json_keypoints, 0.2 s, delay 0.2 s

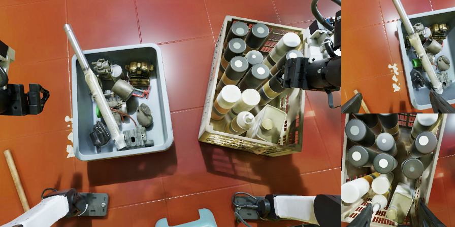R 338 -297 297, 35 4 -94, -3 -100 -6, 64. L 279 350 311, 47 -1 -88, -3 -100 0, 92. Camera 103 0 799, 26 1 -96, 2 -100 0
{"right": {"points": [296.4, -302.4, 409.7, 339.6, -255.4, 299.8, 336.8, -339.1, 295.0]}, "left": {"points": [222.9, 350.9, 416.9, 277.6, 293.7, 310.8, 280.9, 405.5, 311.2]}}

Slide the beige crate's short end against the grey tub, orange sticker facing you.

{"right": {"points": [333.6, -248.7, 399.5, 375.1, -208.5, 288.4, 367.9, -279.7, 283.1]}}
